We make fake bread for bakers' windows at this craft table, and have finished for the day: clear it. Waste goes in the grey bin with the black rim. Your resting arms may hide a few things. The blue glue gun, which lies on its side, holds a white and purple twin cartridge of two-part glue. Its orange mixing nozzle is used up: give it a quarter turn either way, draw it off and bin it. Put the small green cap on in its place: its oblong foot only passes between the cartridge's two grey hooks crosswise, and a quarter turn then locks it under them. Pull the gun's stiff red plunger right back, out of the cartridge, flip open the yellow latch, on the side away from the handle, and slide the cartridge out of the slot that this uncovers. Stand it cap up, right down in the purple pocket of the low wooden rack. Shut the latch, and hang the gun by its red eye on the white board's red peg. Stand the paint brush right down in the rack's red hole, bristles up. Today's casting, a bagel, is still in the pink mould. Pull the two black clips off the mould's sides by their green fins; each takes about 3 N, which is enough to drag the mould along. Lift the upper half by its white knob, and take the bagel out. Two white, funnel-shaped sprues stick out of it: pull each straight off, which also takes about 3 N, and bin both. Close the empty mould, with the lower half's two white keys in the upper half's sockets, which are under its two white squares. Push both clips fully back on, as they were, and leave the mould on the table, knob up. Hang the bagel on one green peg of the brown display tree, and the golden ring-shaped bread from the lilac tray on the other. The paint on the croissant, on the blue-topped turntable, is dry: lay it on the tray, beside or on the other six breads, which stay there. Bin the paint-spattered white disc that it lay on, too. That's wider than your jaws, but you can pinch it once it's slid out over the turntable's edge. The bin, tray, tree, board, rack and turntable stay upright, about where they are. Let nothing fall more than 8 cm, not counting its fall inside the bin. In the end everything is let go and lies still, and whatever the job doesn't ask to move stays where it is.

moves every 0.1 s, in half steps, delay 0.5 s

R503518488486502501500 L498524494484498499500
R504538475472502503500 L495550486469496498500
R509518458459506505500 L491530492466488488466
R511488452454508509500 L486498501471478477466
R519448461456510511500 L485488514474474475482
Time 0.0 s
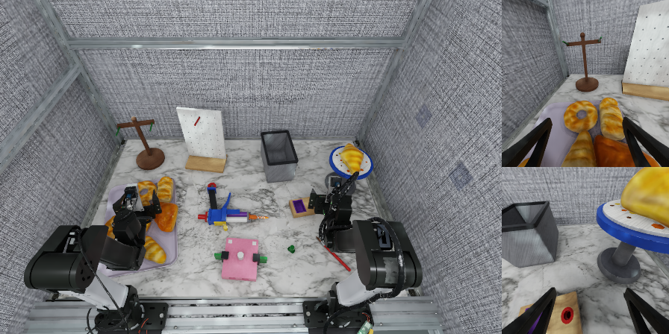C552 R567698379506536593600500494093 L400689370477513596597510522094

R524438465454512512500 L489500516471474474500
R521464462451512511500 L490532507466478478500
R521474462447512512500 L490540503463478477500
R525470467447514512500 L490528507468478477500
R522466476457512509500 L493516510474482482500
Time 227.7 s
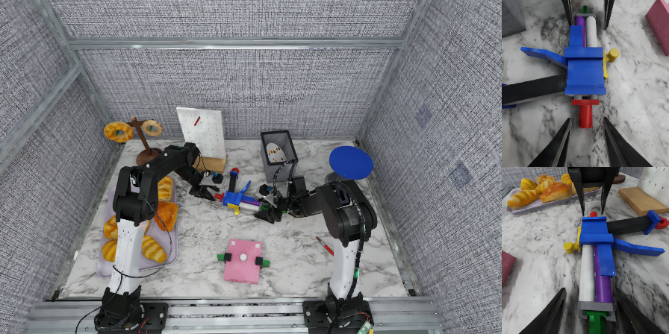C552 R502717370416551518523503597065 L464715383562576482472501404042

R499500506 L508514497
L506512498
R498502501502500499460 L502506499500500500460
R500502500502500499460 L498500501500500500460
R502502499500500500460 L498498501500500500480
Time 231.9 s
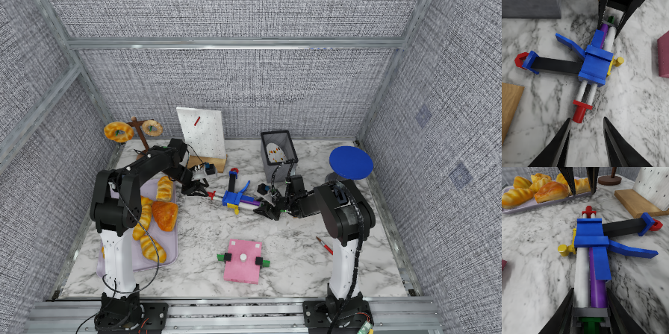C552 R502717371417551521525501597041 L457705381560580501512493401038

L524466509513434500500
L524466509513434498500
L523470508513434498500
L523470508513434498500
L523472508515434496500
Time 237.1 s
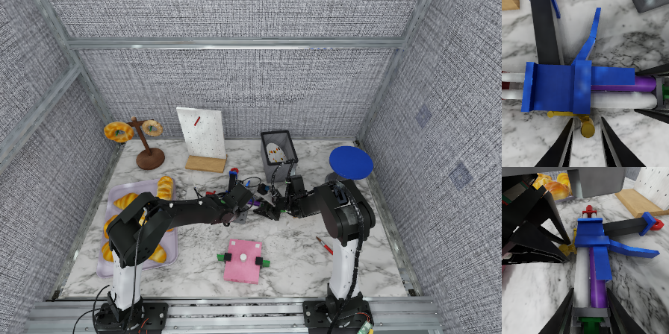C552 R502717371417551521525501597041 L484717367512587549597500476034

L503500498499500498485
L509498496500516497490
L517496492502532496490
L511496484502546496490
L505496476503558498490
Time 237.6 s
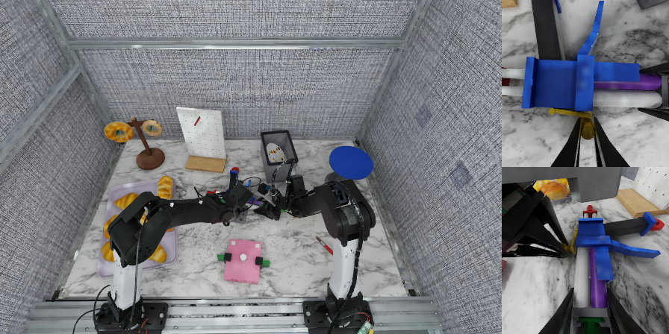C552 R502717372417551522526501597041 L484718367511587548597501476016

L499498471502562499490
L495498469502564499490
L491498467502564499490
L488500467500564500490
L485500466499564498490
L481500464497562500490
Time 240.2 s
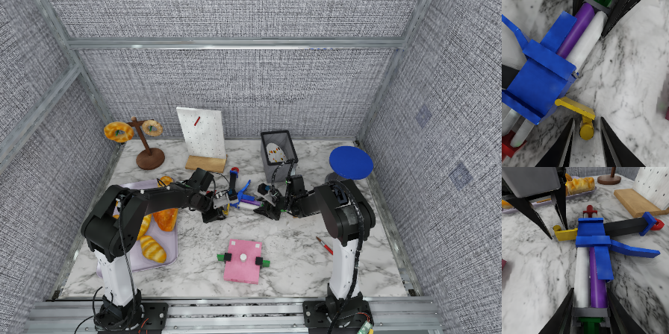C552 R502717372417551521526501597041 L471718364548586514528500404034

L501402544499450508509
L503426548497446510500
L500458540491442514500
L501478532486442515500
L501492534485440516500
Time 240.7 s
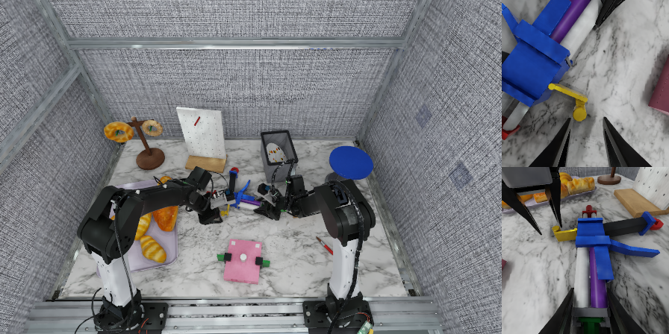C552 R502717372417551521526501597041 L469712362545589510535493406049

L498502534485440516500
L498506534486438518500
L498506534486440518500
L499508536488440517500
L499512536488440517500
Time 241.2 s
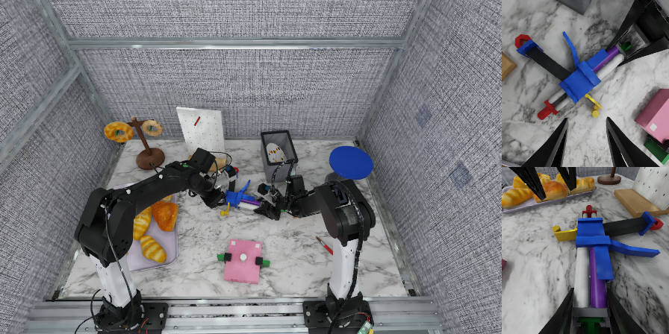C552 R502717372417551521526501597041 L471699372537590521562493422049

L495520531486438518500
L497522530486438518500
L498526531487442520500
L501528532489446518500
L503530530492454516500
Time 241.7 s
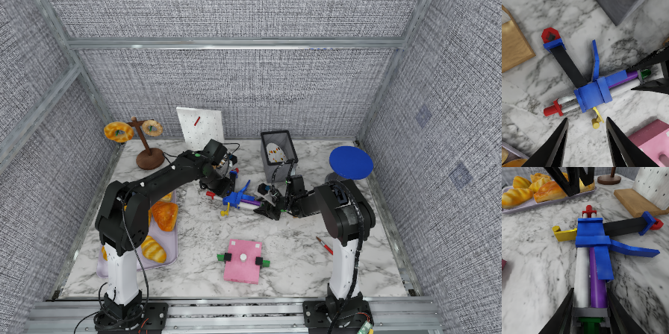C552 R502717372417551521526501597041 L473698380524594523584492446049

L499530523494462515500
L498526517495470514500
L497520512498476511500
L497516510498482511500
L495514504500486510500
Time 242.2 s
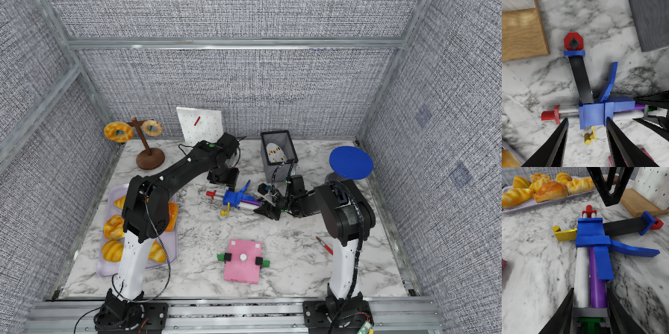C552 R502717372417551521526501597041 L477702389512597522597493475049

L496516505501486512500
L495520504500484513500
L498524507497482512500
L498526507497482512500
L493522500497486512500
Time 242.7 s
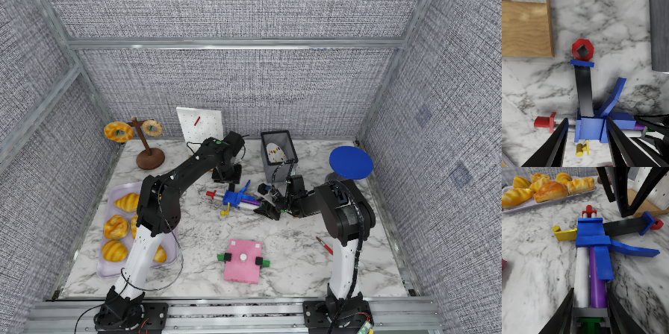C552 R502717372417551521526501597041 L478704393509597521599494487049

L489516496500490513500
L490510493501494512500
L492508496503494510500
L492508496503496510500
L492508496503496510500
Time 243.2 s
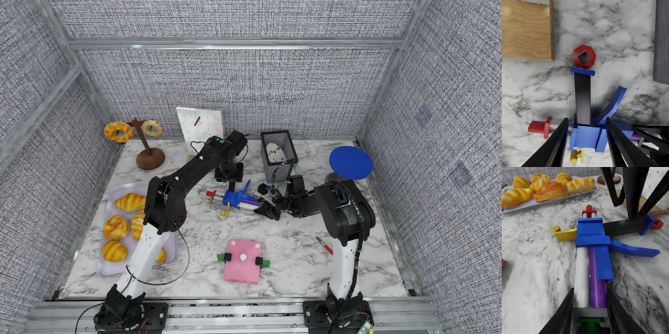C552 R502717372417551521526501597041 L479707395506598520600495494049

L494508495502498509500
L495506496499498506500
L496502501
L496500501
hold
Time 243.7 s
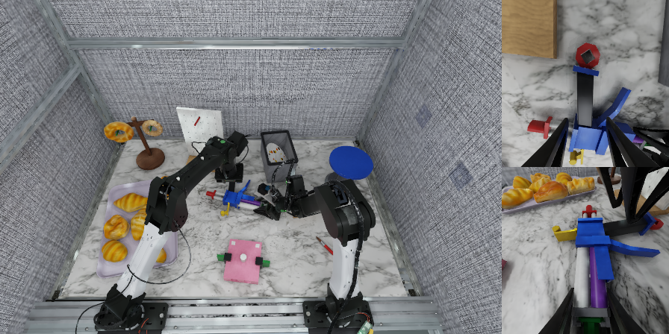C552 R502717372417551521526501597041 L479707395503598520600497496049

hold
hold
hold
hold
hold
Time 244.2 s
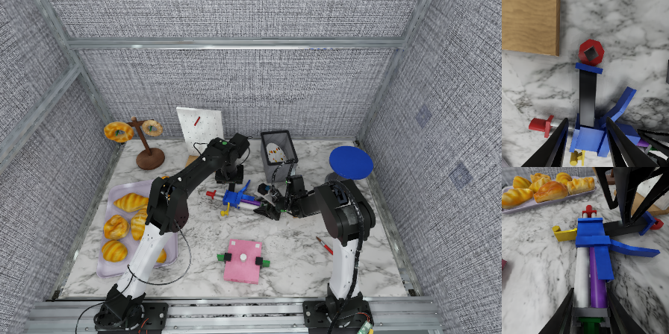C552 R502717372417551521526501597041 L478708394501598520600500497049

hold
hold
hold
hold
hold
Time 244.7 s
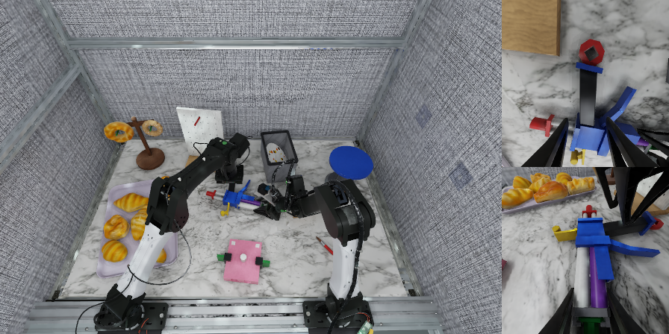C552 R502717372417551521526501597041 L478707394501598520600500497049

hold
L502518506
L504534512502498499500
L503550518
L504560519
L501556514
L498548514
L497532510
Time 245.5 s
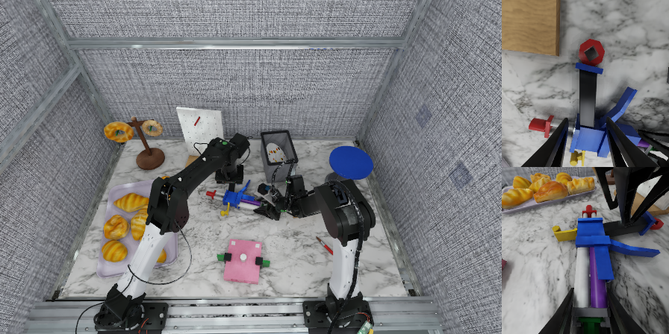C552 R502717372417551521526501597041 L478709394500598520600500497049

L495518506
L494510505
L492510503
L491508502
L493508500
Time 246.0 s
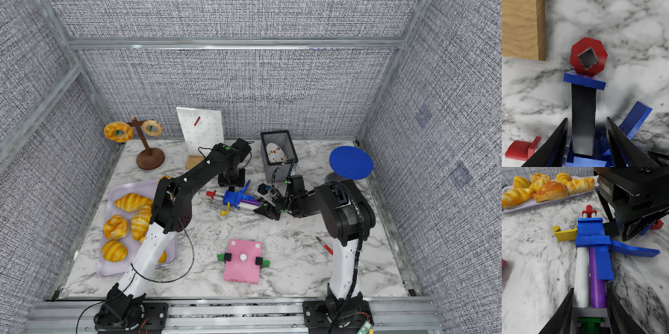C552 R502717372417551521526501597041 L479717396501598520600500497049

L493506500498498501460
L498500501500498500460
L501498502500498500469
L504498502502498499475
L504498502502498499475
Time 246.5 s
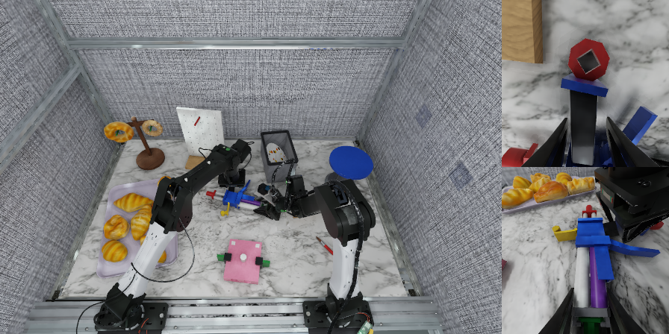C552 R502717372417551521526501597041 L479719397501598520600500497049

L504498502502498499475
L504502502
L504504502
L504504502
L504504502
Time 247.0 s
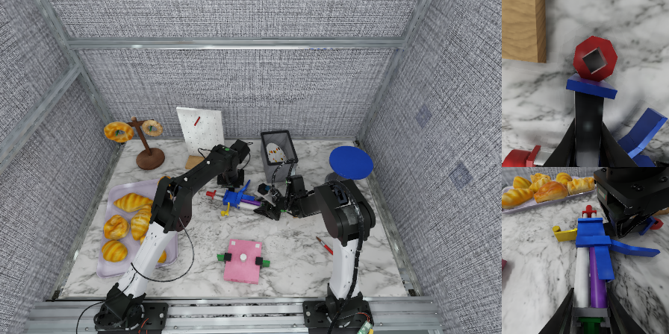C552 R502717372417551521526501597041 L478719397500598520600501497026

R499498496498498497490 L504504502
R497494490496498491490 L502504503
R495494484494496492490 L502504503
R495496479492496493490 L501504502
R492498476493496498490 L502504503
R490500470493494500490 L502504503
R488504464492492506490 L502504503
R486506461492492509490 L502504503
R484504455490492507490 L500504503
R483504450489490506490 L500504503
R481502447487490502490 L500506503
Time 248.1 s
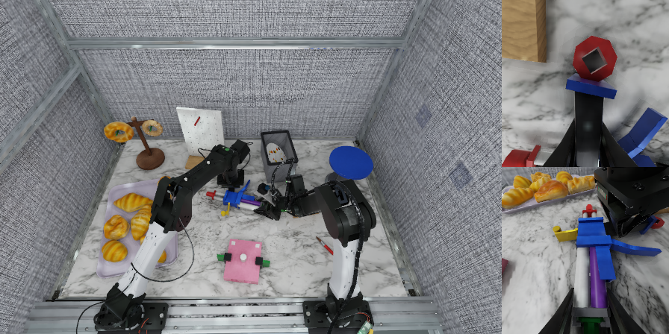C552 R502717371417552521525502597041 L478719397500598520600501498026

R480498443485490496490 L500506503
R478496439484490492490 L500506503
R478494437483488490490 L500506503
R476498433484486495490 L496504505502494499490
R474498432485486496490 L495504506502492499490
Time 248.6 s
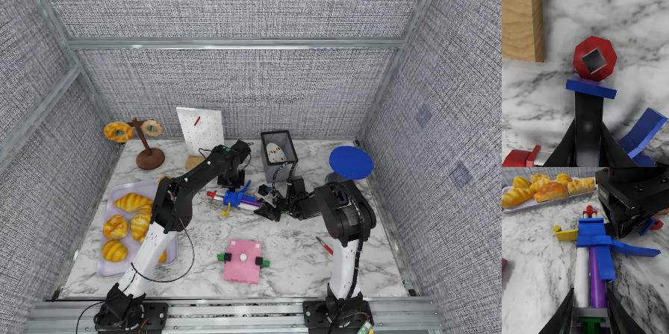C552 R502717371417550523527500596041 L479719397500598520600501496026

R472502429487484502490 L496506508503492500490
R472504426489484508490 L494506509503490500490
R468506424491482512490 L493506510503488500490
R467506422491482514490 L491504514504488499490
R464504422490480513490 L489504518504486499490
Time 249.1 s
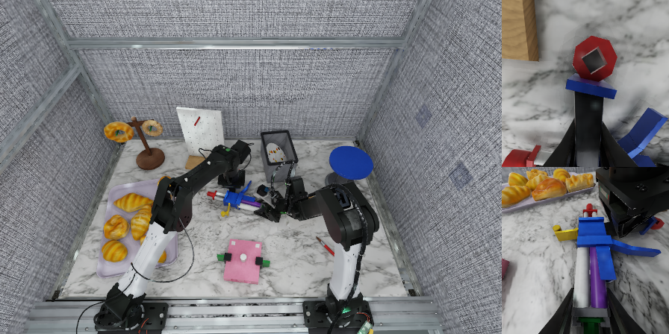C552 R502716369420554524529501596041 L479719396501598519600500493026

R463504420487478510490 L487504520506484498490
R462500419485476504490 L484504522506482498490
R462498416484474499490 L484504522505480496490
R462496416485474496490 L484504522505480496490
R465496419485474494490 L482504523506480498490
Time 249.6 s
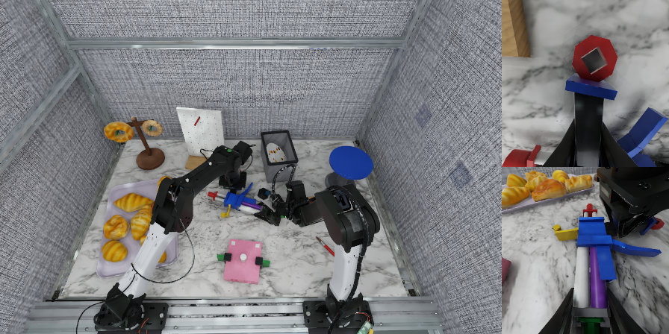C552 R503717367419552527532500595041 L481719395501598518599501490026

R464496422489476496490 L483504525506478498490
R465496426490476497490 L483504528509478498490
R466500428492476503490 L481504529509478498490
R469502431496476508490 L481504531510476500490
R469504431497478512490 L481504531510476500490
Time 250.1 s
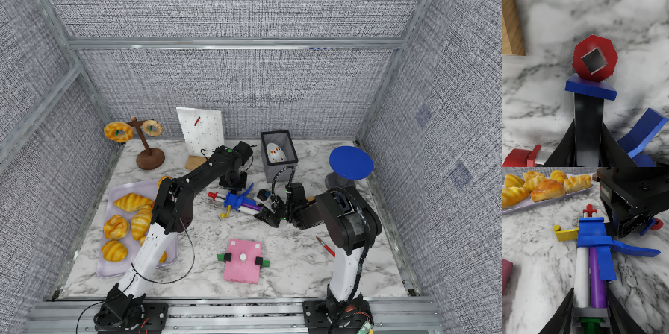C552 R502717366421554529535500594041 L481719394502599517599500488026

R470504435498478514490 L479504533510476500490
R468502439498478511490 L477502537512476499490
R467502442497476510490 L475504541512474499490
R467502445496474508490 L475504541512474499490
R467502445496474508490 L475504541512472499490
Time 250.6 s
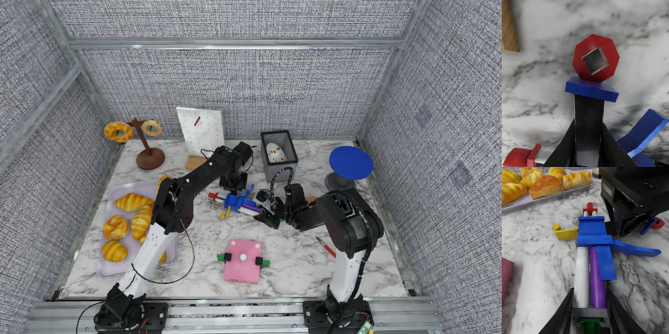C552 R503717364422554531536499593041 L482719392502599515599500486026

R467502445496474508490 L475504541512474499490
R467502445496474508490 L475502541512474499490
R467502445495474506490 L475504541512472499490
R467502445495474506490 L475504541512472499490
R469500451491472502490 L475502541512472499490
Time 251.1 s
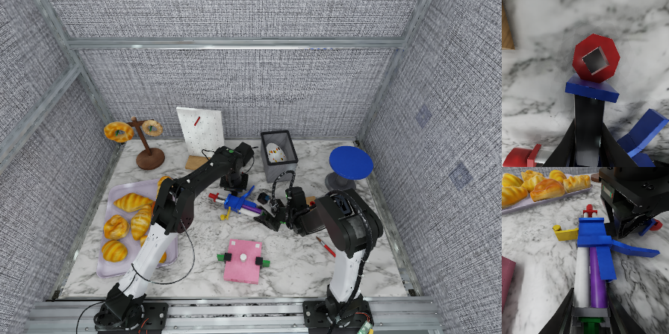C552 R503717363421552533537498593041 L482719392502599515599500486026

R470496460488472497490 L475502541512472499490
R472496466485470496490 L475504541512474499490
R475496469483470498490 L477504539512474499490
R477500469486472505490 L482502536512478499490
R478502474487474512490 L485502534512480499490
R479506478489474518490 L485502534512482499490
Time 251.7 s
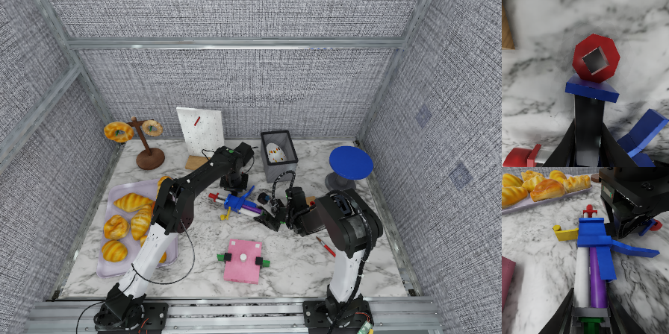C552 R502717364421553532536498593041 L482719392502599515599500486026

R480506483490474520490 L488504534512484499490
R476504471489478516490 L491502532512488499490
R471504461490482513490 L494504532510490497490
R471500454486484505490 L495504531510492497490
R469496448486486501490 L495504531510492497490
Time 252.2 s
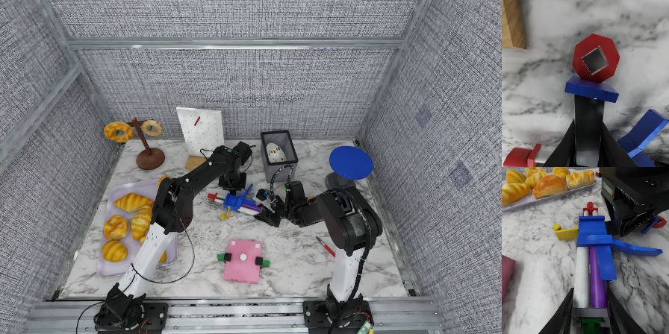C552 R503717366420554525530501595041 L480719393501599516600501492026

R468494444484486495490 L495504531510492497490
R468492437483486490490 L495504531510492497490
R468492437485486494490 L495504531510492497490
R473496443489488496490 L499504528510494497490
R477500449492490503490 L502502526510494497490
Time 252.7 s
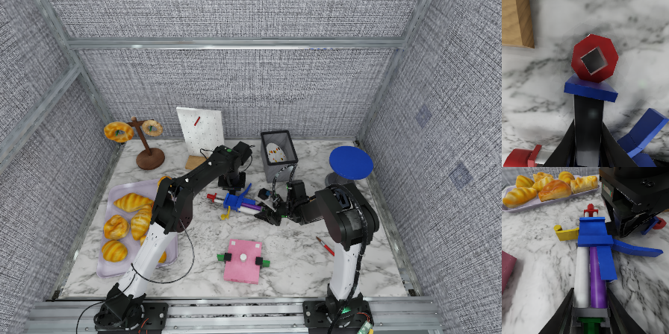C552 R503717366417552523527501596041 L479719393499599516600502494025

R477502452494492509490 L503504525510496497490
R477506452497492512490 L503504525510496497490
R478506454496492515490 L505504524510496497490
R480504463495492514490 L503502525510498497490
R485494486502496509490 L501504519507500500490
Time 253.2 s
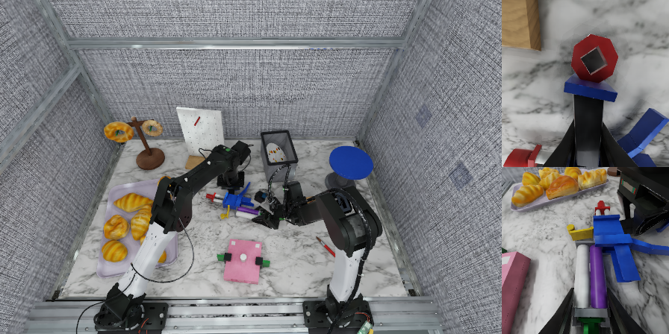C552 R500717361419555518524505597041 L478719394499599516600501496025

R490492500504500505490 L503504518507502500490
R491488502504500499490 L502504516507502500490
R494486505507502492490 L502504516507504500490
R493482508506504488490 L501504514504504499490
R496480511507504482490 L502504513504504499490
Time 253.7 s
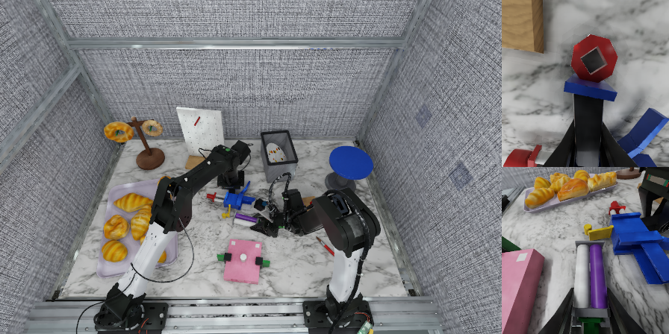C552 R498718354415551515522508597041 L478719395500598518600500499025

R498480514508506484490 L502502513504504499490
R500484517510506487490 L502502513506504501490
R500486517511506492490 L502502513506504501490
R500486517511504494490 L502502513504504499490
R500486517511504494490 L502502513504504499490
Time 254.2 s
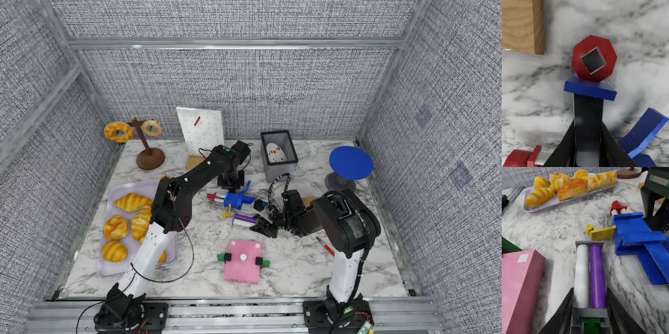C552 R498718354417553516523507597041 L478719395500598518600500499026

R500486517511504494490 L502502513504504499490
R500486517509504496490 L502502513504504499490
R500486517509504496490 L502502513504504499490
R502488516509504498490 L502502513506502501490
R500488513507502500490 L502502513506504501490
R497488510 L502502513504504499490
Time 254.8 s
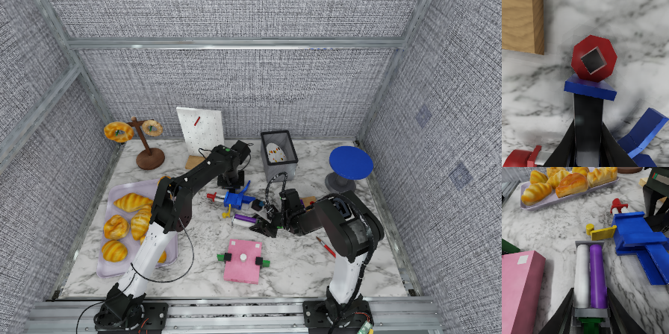C552 R498718353419556516524506597041 L478719395500598518600500499025

R496490508 L502502513504504499490
R495490504 L502502513504504499490
R494490502 L502502513504504499490
R494490502 L502502513506504501490
R496490501 L502502513504504499490
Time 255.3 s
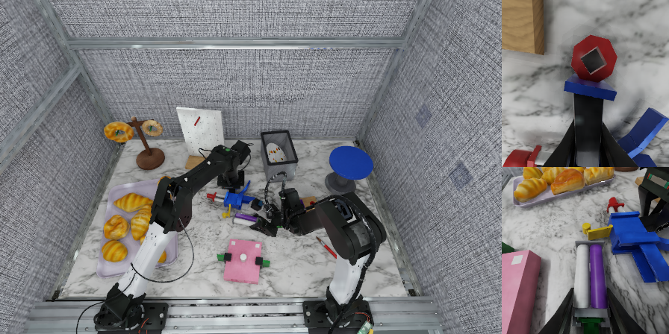C552 R499717355421558520526503596041 L478719395500598518600500499025

R496490501 L502502513504504499490
R494490502 L502502513506502501490
R496490501 L502502513506504501490
R496490501 L502502513504504499490
R496492501 L502502513504504499490
R496494501 L502504513504504499490
R497496500 L502502513506502501490
L502502513504504499490
L502502513504504499490
L502502513504504499490
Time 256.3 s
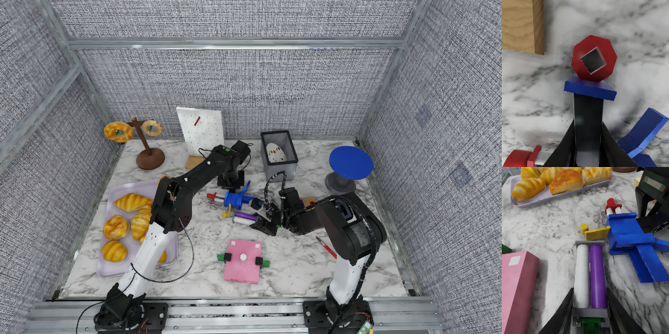C552 R498717356421558521526502596041 L478719395500598518600500499025

L502502513504504499490
L502502513506504501490
R513506480487502490490 L502502513504504499490
R525510464474502482490 L502502513504504499490
R546478471481506467490 L502502513504504499490
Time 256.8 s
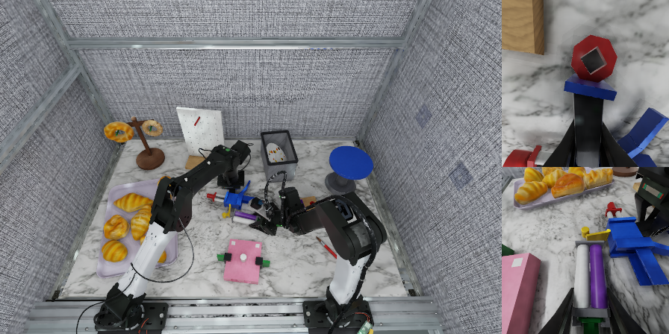C552 R498716356420557520525501597041 L478719395500598518600500499025

R562450489491510454490 L502502513504504499490
R574440502501510444490 L502502513504504499490
R585450504501510437490 L502502513504504499490
R594480500494510432490 L502502513506504501490
R600498491489510428490 L502502513504504499490
R599500489488508427490 L502502513504504499490
R597494490491506427490 L502502513504504499490
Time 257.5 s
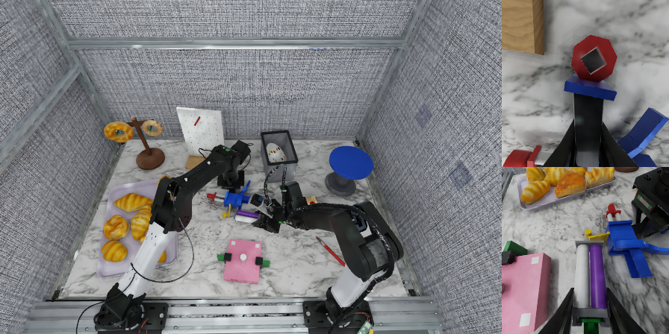C552 R501703355427565522526497597041 L478719395500598518600500499025

R597490493492502429490 L502502513504504499490
R596492491491498427490 L502502513506504501490
R593500491486496428490 L502502513506504501490
R593508491484494428490 L502502513
R593518491481494427490 L502502513504504499490
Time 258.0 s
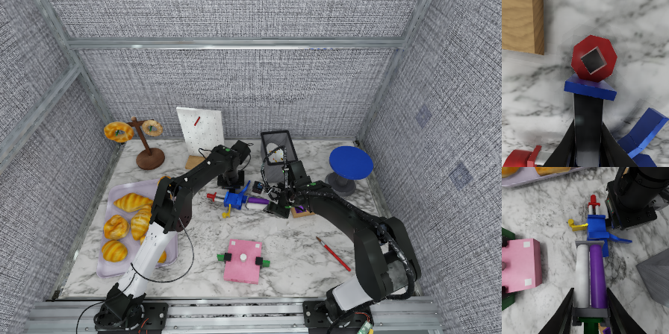C552 R513692360452583528526483595041 L478719395500598518600500499025

R593520488480492425490 L502502513
R593516491480490425490 L502502513504504499490
R591514492480488425490 L502502513504504499490
R588516492478486427490 L502502513504504499490
R586518491476486428490 L502502513504504499490
